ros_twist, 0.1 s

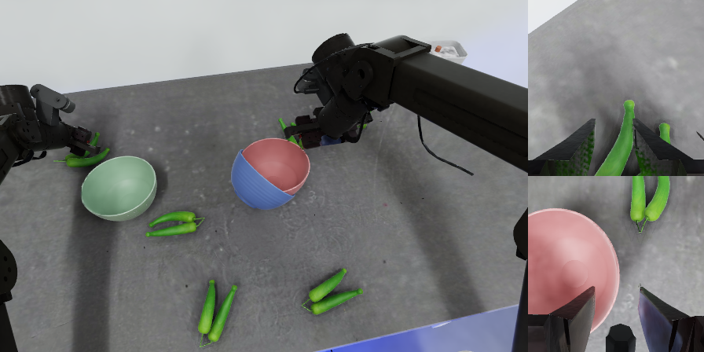R 463 -136 139, 32 19 -93, 15 -98 -15, 33. L 654 361 64, 69 -17 -70, -47 -84 -27, 28. Camera 75 35 607, 57 -11 -81, -18 -98 0

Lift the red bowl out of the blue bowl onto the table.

right_twist: {linear: {x: 0.000, y: 0.000, z: 0.000}, angular: {x: 0.00, y: 0.00, z: 0.00}}
right_gripper: {position: 0.034}
left_twist: {linear: {x: 0.000, y: 0.000, z: 0.000}, angular: {x: 0.00, y: 0.00, z: 0.00}}
left_gripper: {position: 0.028}
